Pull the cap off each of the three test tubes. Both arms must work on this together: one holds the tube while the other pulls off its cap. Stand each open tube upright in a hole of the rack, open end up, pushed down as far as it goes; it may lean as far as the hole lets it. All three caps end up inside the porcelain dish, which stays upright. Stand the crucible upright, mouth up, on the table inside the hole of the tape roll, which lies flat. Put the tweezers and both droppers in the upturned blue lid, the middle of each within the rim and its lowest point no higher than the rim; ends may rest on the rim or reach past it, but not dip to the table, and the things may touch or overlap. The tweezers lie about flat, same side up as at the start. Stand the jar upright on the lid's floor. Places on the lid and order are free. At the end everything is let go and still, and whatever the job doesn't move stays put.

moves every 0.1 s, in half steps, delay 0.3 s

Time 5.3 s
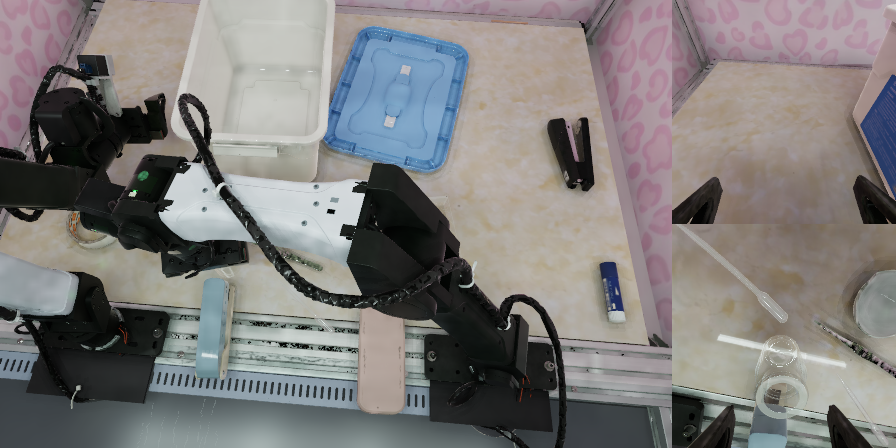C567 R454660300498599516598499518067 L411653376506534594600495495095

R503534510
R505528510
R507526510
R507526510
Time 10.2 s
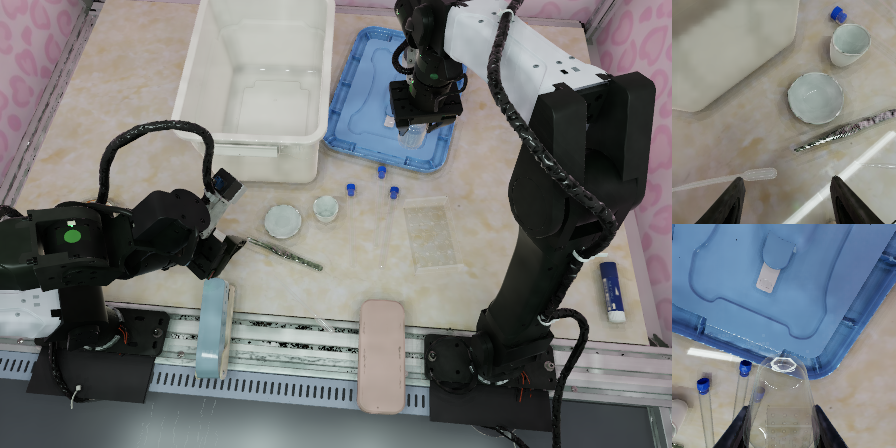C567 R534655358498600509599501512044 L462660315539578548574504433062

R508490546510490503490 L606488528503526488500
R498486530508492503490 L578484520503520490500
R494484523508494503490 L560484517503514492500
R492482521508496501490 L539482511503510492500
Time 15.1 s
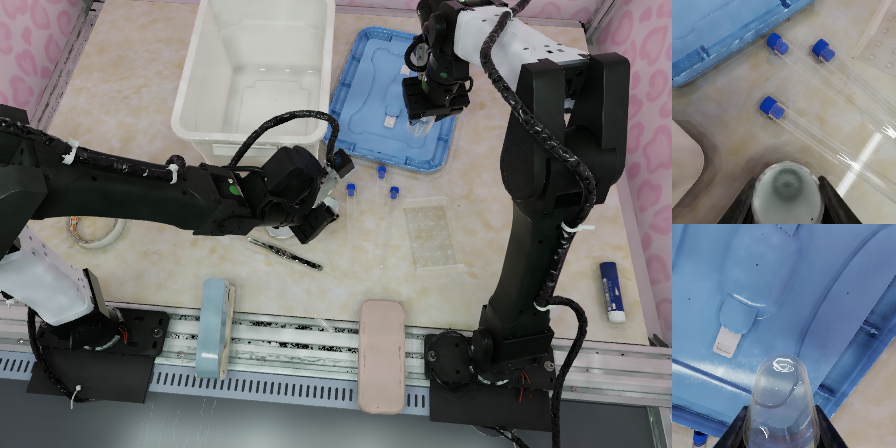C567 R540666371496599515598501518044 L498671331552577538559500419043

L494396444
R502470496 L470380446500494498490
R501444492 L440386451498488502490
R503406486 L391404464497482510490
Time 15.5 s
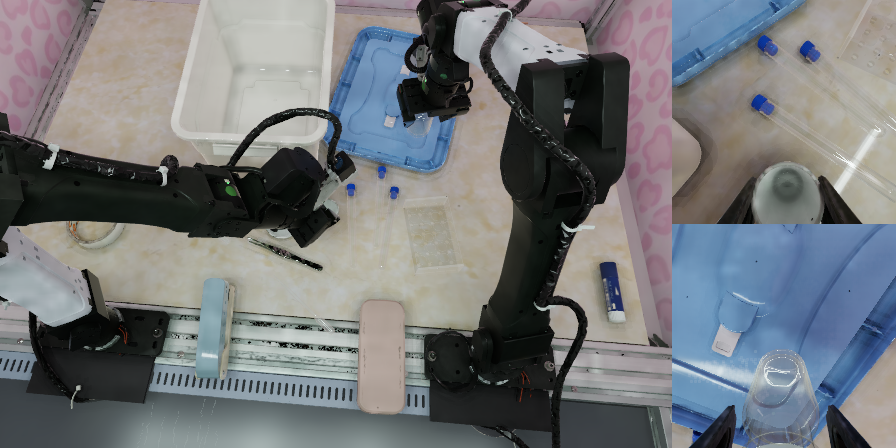C567 R540667371496599515598501518066 L499665327553577536557499418043

R503372484 L363418473497480514490
R495354460504492502463 L342430482497478514490
R485352431502486502463 L336438485497476514490
R461374391498472500479 L325456494497474514490
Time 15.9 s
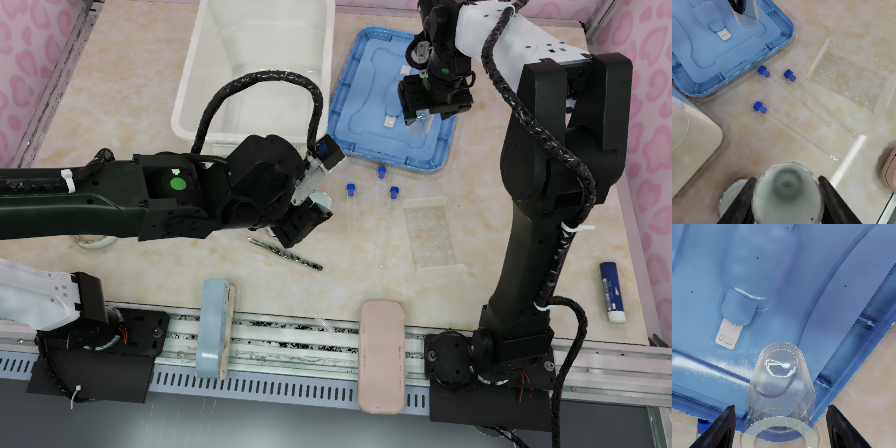C567 R540662370497599513598501518066 L493645320556574538558498419043

R441396366496460500500 L323472496495474516490
R428420349496452500500 L319490498493476517490
R428440343494450498500 L321506496491480517490
R426464347494452496500 L327528492489484515490
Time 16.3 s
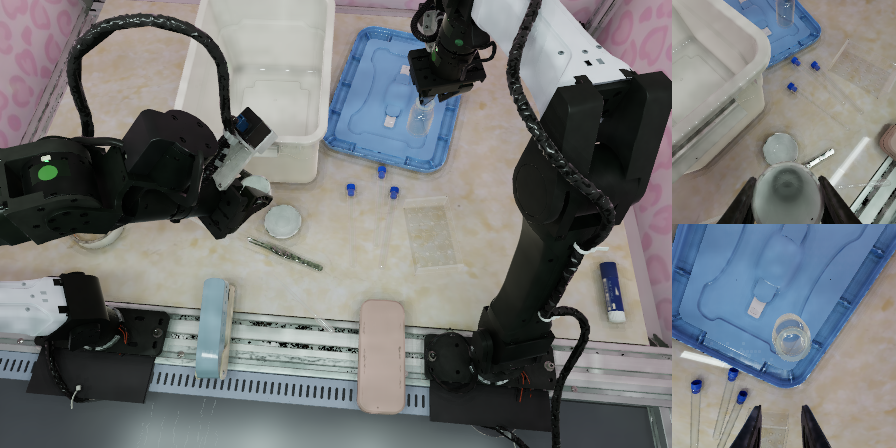C567 R537643363495598516597501524029 L471631319552572545567498426043

R424480353496454494500 L336548485487492513490
R423506360495456492500 L354576475485500513490
R421522368497460490500 L375592470483512509490
R421542384499464490500 L405606463486524503490
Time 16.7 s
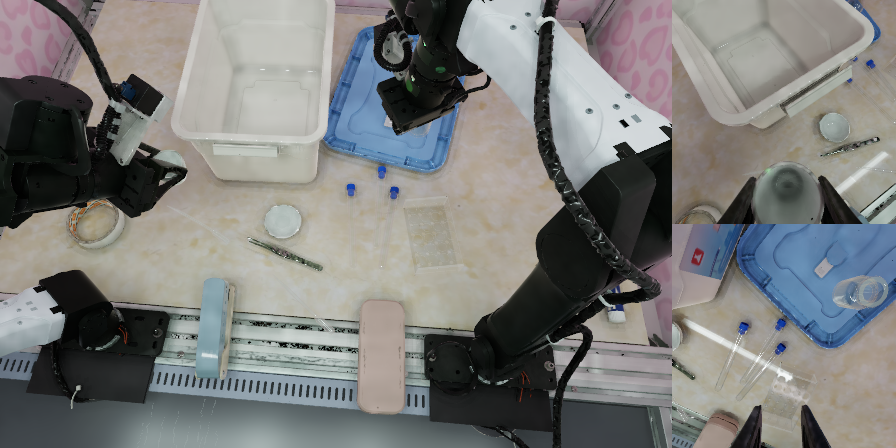C567 R524634339491599513588501548029 L442626325540571557582500443043

R416554400501464490500 L427606466494532496490
R412570427501464492500 L455600469499538492490
R407580445499462492500 L470588478503538490490
R413592471497464490500 L483566487509534491490
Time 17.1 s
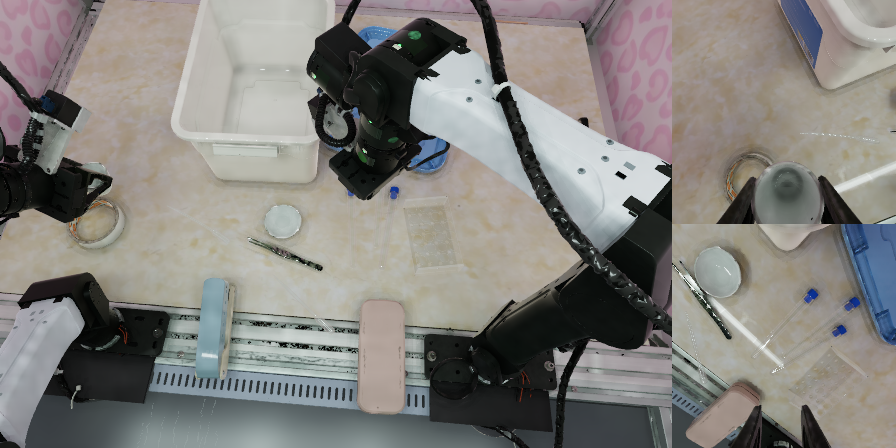C567 R510640316493600506571501570029 L412639325524578558591503459043

R420594482495464492500 L487552493511528493490
R435576493496466496500 L496534496512520495490
R443560494496468498500 L504524496510516493490
R458540495498474500500 L516514495507512491490
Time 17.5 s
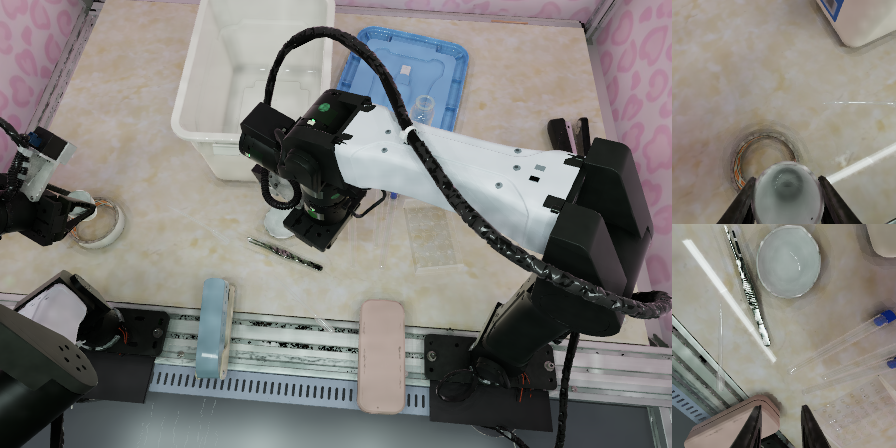C567 R497653306498600501555500584029 L401653322530580552587499451043

R465524495498480500500 L523510492505508490490
R474504498500486504500 L531508492503506488490
R482494499500490504500 L533508489501504484490
R488492499500492502500 L533506489499502484490
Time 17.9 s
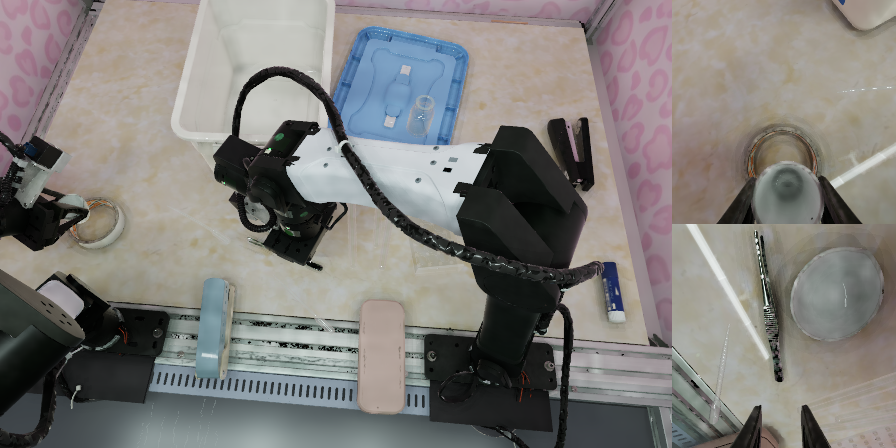C567 R490664305502600498544501590029 L397656323531579553584503446044

R490492499500494502500 L533506489499502484490
R492492497 L529504490499500484490
R494494496 L523502490497500488490
R494494496 L515500493497500492490
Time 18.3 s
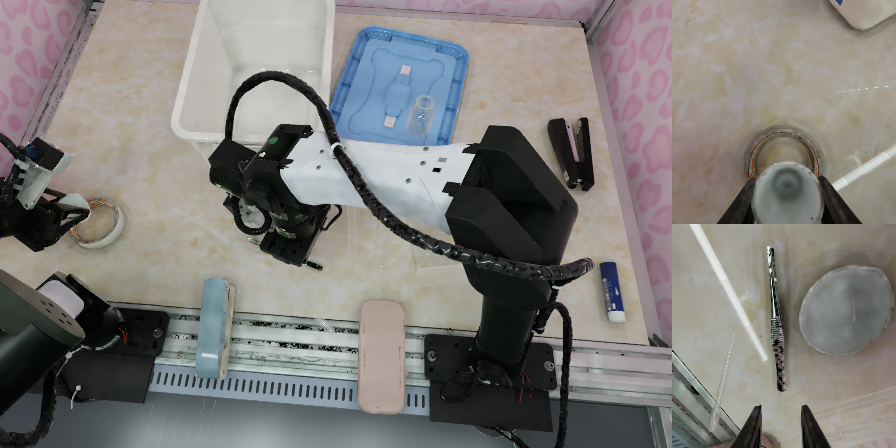C567 R489665305501600498541501591029 L398657323532578553583504445044

R498496498 L508500495
L504500498
R506502498
R506502498
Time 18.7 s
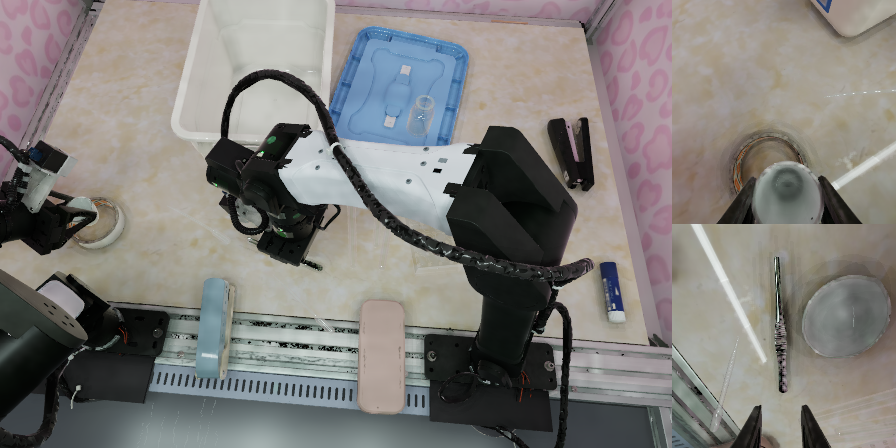C567 R487664305500600499540501592029 L401657322536577553583499444044

R504502498
hold
hold
hold
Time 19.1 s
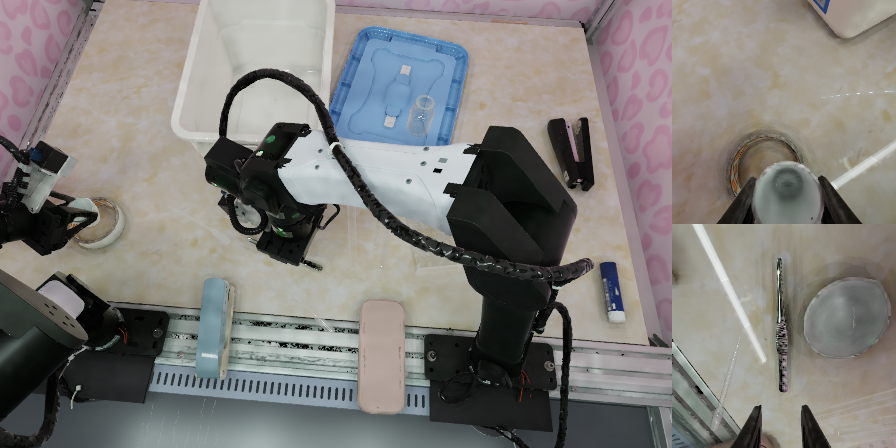C567 R487664305500600499539501592029 L401657322537577553583499444044

hold
R500526500500498500500 L487520513
R498546502 L478534524
R498552502500496500500 L474536526
R498552502 L476536524
R494538504 L477532520507500508490
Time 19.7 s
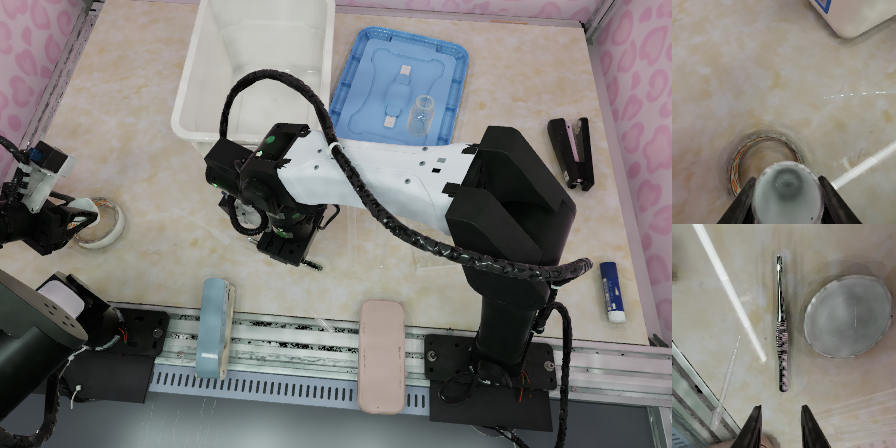C567 R487665305500600498539501592029 L401658322537577553583498445044

R494532506502496504500 L481532516507500510490
R494528504 L485530511505500508490
R496526504 L485524511505500508490
R500524504 L487520511504502506490
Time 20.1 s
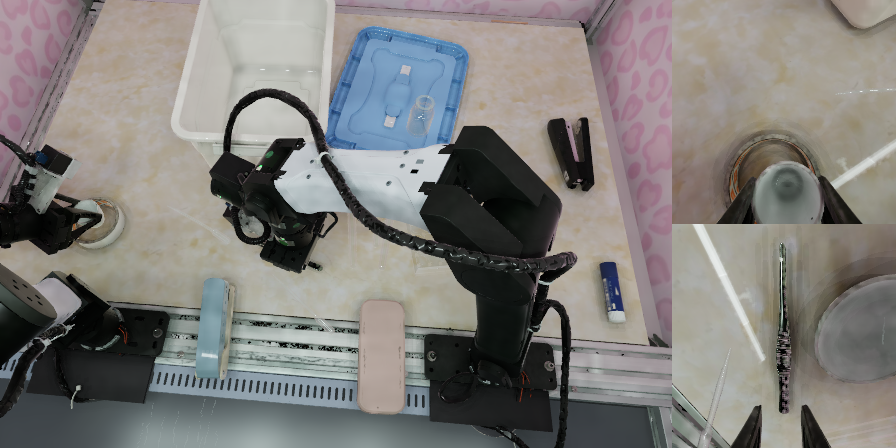C567 R488672305502600498538502593029 L399664324538577552584495445044

R500524502 L489518511502502506490
R502526502 L491518509502502506490
R502526502 L490518507502502506490
R502520502 L490514507
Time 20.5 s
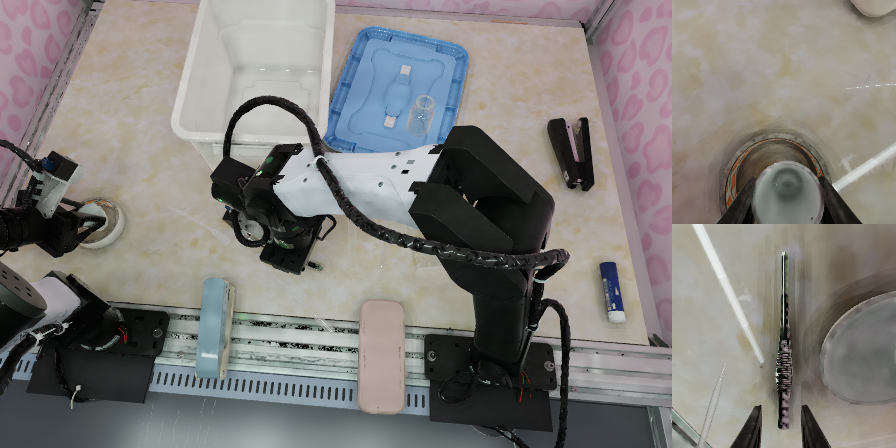C567 R487675305501600498536502593029 L398668325538577552584496445044

R502514502 L490510507
R502510502 L490504505502500506490
R504508502 L492504505
R504508502 L494504502
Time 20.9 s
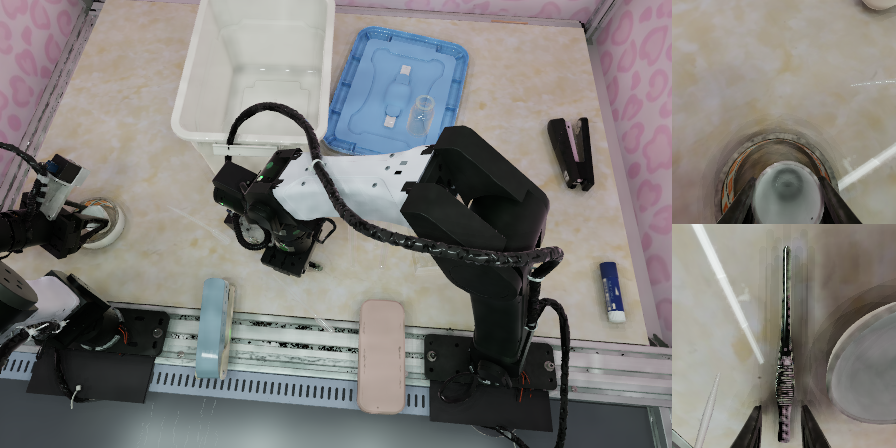C567 R487677305501600498536502593029 L398671325538577552584496445044

R506508502 L494502502
R504506502 L494502502
R502504502 L496502502
R502504502
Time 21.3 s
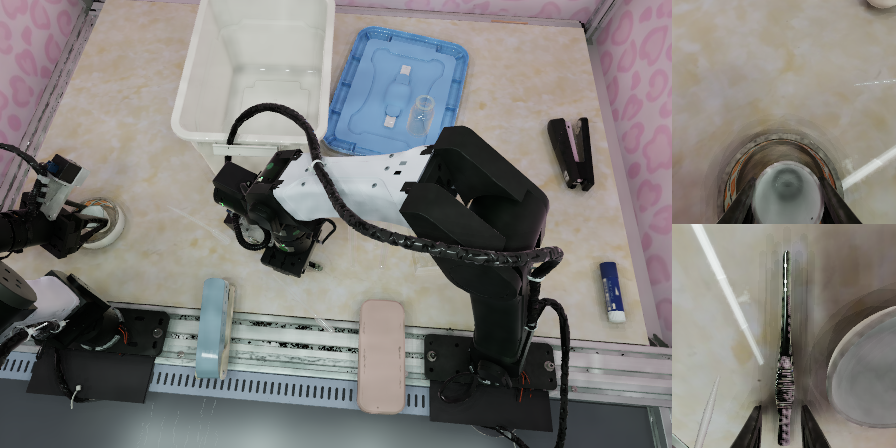C567 R487678305501600498536502593029 L398671325537577553584497445044

R502504502
R502504502
R502504502
R502504502
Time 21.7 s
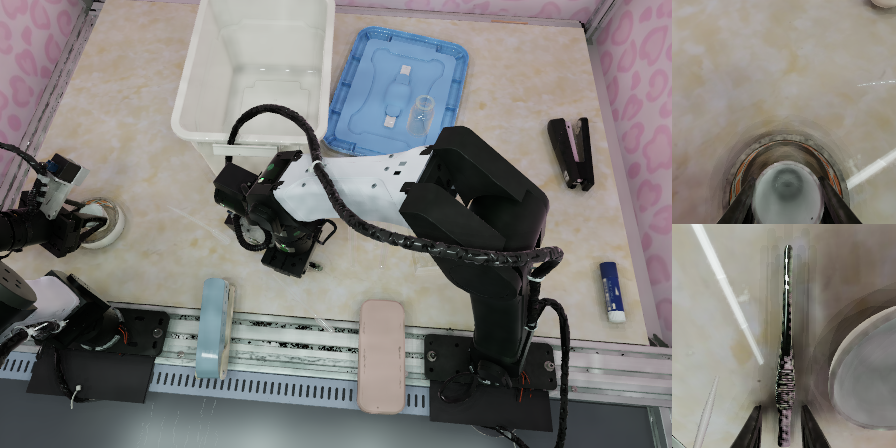C567 R487678305501600498536502593029 L397671326536576553584499445044

R502504502500500500472 L500502498500500500514
R502504502500500500472 L500500498500500500514
R502504500500500500489 L500500498500500500513
R504504498500500500494
R502502498500500500494
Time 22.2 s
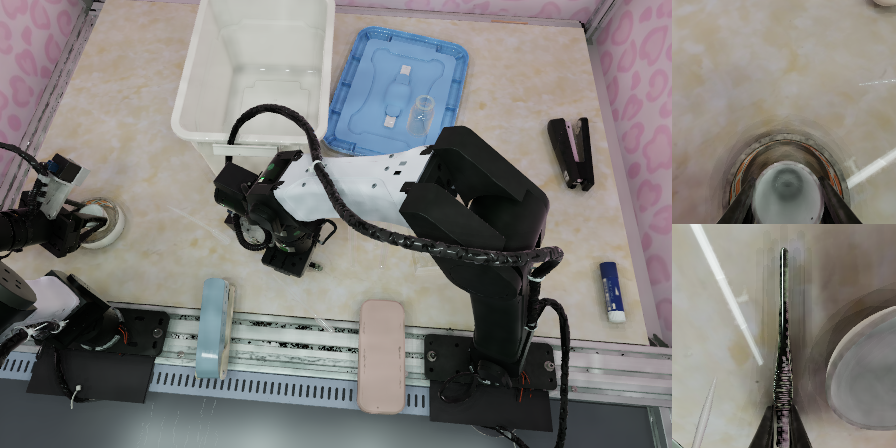C567 R487678305501600499536501593010 L397671326536577553584499445049

R504504498498500500494
R504504498
R504502498
R502502498 L491476483
R502502498 L479452466
R502478496 L477412466500502500485
R502452496 L486384475502506502485
R504414496500500498494 L514384499502510498491
